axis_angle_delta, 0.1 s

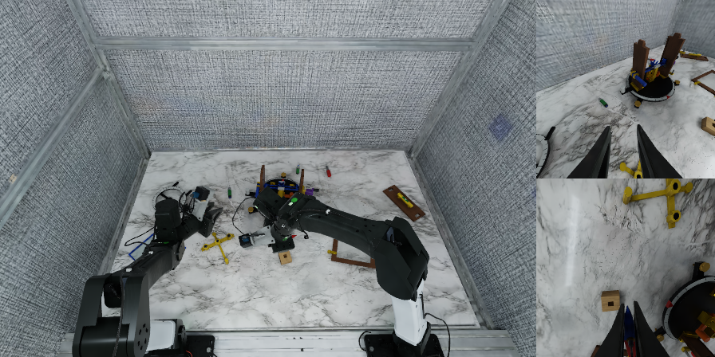R 274 45 87, 11 23 -97, 95 26 17, 11. L 367 221 139, 76 -54 -37, -58 -82 0, 34. Camera -119 60 885, 63 0 -78, -1 -100 0

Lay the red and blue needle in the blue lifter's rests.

right position: 8.4 1.4 5.7; rotation: 0.38 -0.88 -0.28 25.0; gripper: 0.0
left position: 0.0 0.0 0.0; rotation: 0.43 0.38 0.82 0.1; gripper: 3.4
